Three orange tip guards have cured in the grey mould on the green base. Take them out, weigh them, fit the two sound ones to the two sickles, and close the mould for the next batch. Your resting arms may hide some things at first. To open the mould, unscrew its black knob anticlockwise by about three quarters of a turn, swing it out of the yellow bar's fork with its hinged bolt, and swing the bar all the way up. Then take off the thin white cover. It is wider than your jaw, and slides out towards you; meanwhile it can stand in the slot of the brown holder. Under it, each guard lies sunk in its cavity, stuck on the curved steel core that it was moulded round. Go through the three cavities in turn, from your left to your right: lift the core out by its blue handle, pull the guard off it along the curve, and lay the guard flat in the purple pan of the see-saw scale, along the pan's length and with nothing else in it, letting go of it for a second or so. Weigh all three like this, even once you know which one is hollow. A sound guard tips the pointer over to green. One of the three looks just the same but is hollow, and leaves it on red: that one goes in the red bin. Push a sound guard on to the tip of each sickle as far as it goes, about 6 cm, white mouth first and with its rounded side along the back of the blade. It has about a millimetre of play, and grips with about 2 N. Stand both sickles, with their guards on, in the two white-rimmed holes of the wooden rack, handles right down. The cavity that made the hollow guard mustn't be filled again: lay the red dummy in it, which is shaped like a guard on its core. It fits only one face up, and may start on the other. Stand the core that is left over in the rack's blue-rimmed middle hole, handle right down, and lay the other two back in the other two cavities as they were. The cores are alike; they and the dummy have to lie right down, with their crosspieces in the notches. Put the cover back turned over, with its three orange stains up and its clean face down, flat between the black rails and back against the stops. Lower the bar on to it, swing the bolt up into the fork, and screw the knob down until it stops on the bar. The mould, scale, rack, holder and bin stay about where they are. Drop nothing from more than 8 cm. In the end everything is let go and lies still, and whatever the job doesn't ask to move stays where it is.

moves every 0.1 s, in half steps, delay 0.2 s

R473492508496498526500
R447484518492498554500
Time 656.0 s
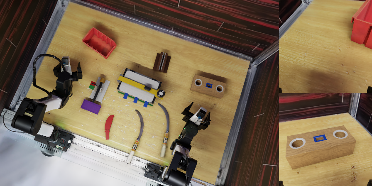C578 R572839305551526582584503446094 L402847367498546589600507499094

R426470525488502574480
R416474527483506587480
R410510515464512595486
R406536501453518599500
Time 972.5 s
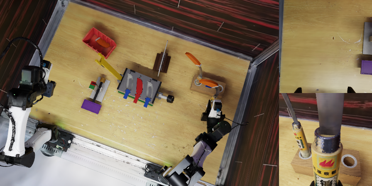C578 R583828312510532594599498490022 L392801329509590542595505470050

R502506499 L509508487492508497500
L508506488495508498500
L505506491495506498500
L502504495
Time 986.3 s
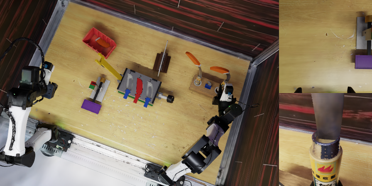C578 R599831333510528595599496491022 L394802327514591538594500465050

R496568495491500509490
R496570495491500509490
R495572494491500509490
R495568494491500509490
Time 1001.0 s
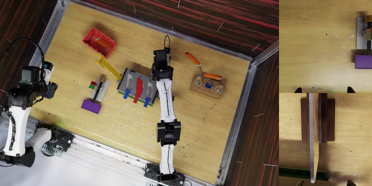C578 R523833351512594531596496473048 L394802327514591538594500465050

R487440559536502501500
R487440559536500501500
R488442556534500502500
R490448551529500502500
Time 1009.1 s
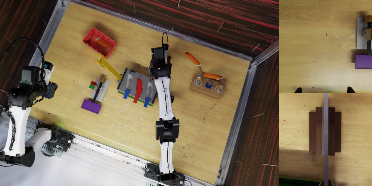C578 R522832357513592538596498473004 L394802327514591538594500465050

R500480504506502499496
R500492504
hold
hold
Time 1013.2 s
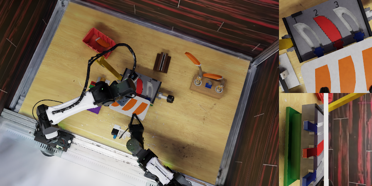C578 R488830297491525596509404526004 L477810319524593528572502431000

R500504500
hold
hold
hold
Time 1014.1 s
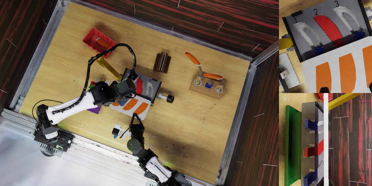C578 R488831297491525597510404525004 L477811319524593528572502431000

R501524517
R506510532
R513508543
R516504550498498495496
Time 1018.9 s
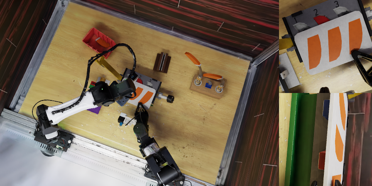C578 R495845312493532594504406533023 L477810319524593528572502431000

R502474471510504507500
R502472462509504505500
R505468473510506507500
R509472481507508506500
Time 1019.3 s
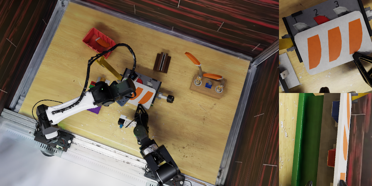C578 R494846309492532594504405532031 L477810319524593528572502431000

R511480480505508506500
R509484476504508505500
R509486476502508505500
R511486480502508505500
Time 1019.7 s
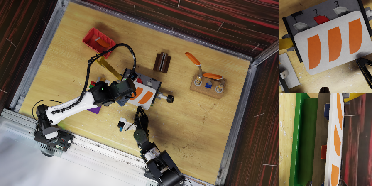C578 R494843305491529595504405530031 L477810319524593528572502431000

R512484479503508507500
R511488480502508505500
R509490485502508505500
R509490491502508505500
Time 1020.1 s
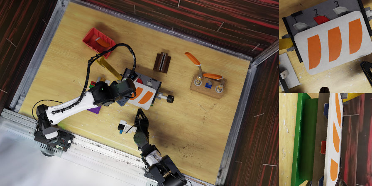C578 R494842303491529595504405530031 L477810319524593528572502431000

R511492495502508505500
R509490496502508505500
R509490496505508506500
R509488496505508506500
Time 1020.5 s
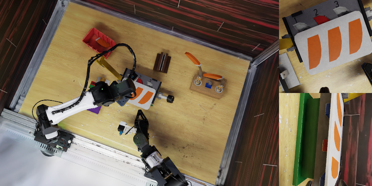C578 R494842302491530595503405530031 L477810319524593528572502431000

R505490498505506506500
R503488501505504506500
R501488502504502505500
R498492501
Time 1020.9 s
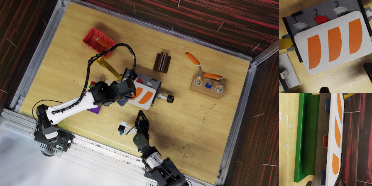C578 R495842301494530595505405530031 L477810319524593528572502431000

R498494501
hold
hold
hold
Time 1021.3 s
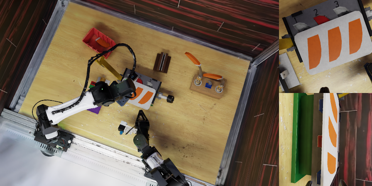C578 R495840301494528596508404528031 L477810319524593528572502431000

L503526488495500504500
L502554475490500507500
L503572468486500508500
L506580460484498509500
L512578459485498507500
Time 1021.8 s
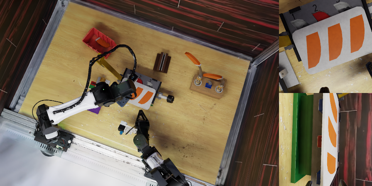C578 R495840301494527596508404528031 L476815318522594525572502431000

L515576460485498507500
L514586463484498507500
L515594465484496507500
L511590471486496508500
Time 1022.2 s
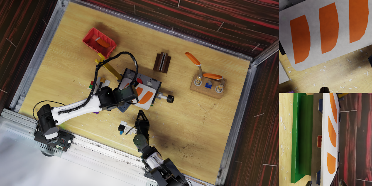C578 R495840301494527596508404528031 L476825312518597519572500430000

L512588479490498507500
L515584489494498505500
L519572509
L522560525
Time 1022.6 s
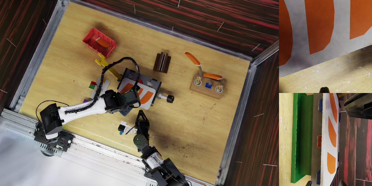C578 R495840301494527596508404528031 L476837308515598513572498431000

L526540539
L523522545
L523510546
L518508540
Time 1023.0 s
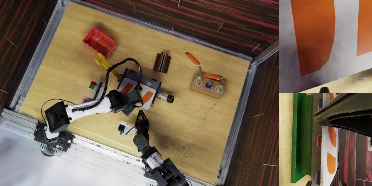C578 R495840301494527596508404528031 L479844310514598512573498431000

L512512532
L508516527
L506518523498500505500
L501520517498500505500
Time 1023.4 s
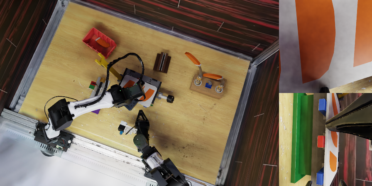C578 R495840301494527596507404528031 L483843316516598513573497431000

L501520517496500506500
L502522519497500508500
L504520518497500508500
L500520513497500508500
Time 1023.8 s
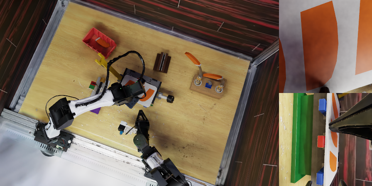C578 R495840301494527596507404528031 L484843318517598513573496431000

L494522507497500508500
L493522503497500508500
L493520503497500508500
L493522503497500508500
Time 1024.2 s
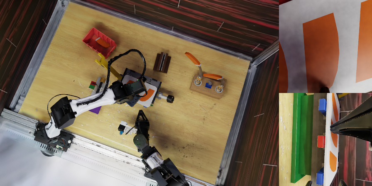C578 R495840301494527596507404528031 L485843320518598513572496431000

L493522503497500508500
L493520503497500508500
L495520502497500508500
L495520502498500505500
L492520502
L492520502
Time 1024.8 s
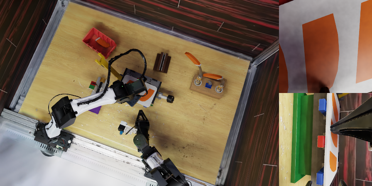C578 R495840301494527596507404528031 L485843320517598512572497431000

L492520502
L489506501498498505500
L487492500499498507500
L487478500
L486466498
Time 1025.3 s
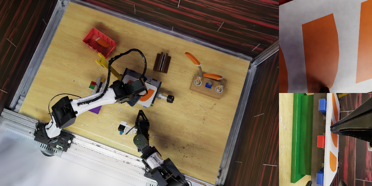C578 R495840301494527596507404528031 L485843320516598512572496431000

L478464477
L476466456
L473478440
L472482429504500494500
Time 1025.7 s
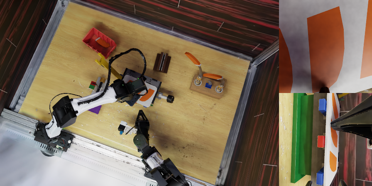C578 R495840301494527596507404528031 L483843320512599510573498431000

L486506445504500494500
L502520471506498489500
L517510499509496485500
L526498513509496485500
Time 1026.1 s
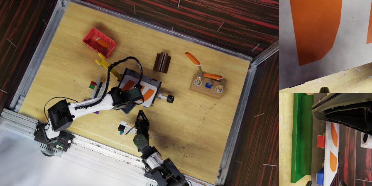C578 R495840301494528596507404528031 L477847311508599508572500430000

L534480526509498485500
L533478533508498488500
L530478537507498490500
L526478537507498490500
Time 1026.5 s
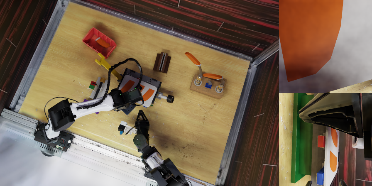C578 R495840301494528596507404528031 L478850311510599509572499431000

L520478530506500493500
L521478526506502493500
L520478524506502493500
L516478521506500493500
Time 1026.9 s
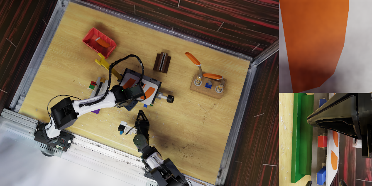C578 R495841301494528596507404528031 L481850316511599510573499432000

L516478521504500494500
L517478523504500494500
L516480521504500494500
L513480514506500493500
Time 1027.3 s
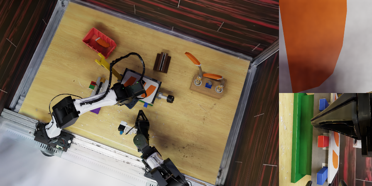C578 R495841301494528596507404528031 L482850318511599510573499431000

L511480515506500493500
L511482515507498492500
L513482514507498492500
L513482514507498492500
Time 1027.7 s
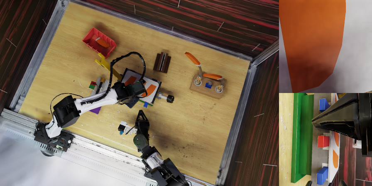C578 R495841301494528596507404528031 L482850318510599509572498431000

L511482515506498493500
L511482515506498493500
L512482512506498493500
L509484511506498493500
L507486510506500495500
L507488510505500496500
L507488510505500496500
